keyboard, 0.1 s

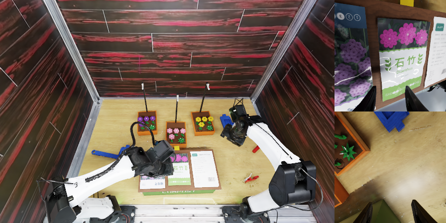R 317 769 439, -1 96 27, 84 15 -52, 58. L 1 754 268, 39 90 16, 92 -40 1, 43. Camera 914, 0 78 63, 100 0 0

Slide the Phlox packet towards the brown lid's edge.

R> d8 f2 s9 k1 e2 L> f3
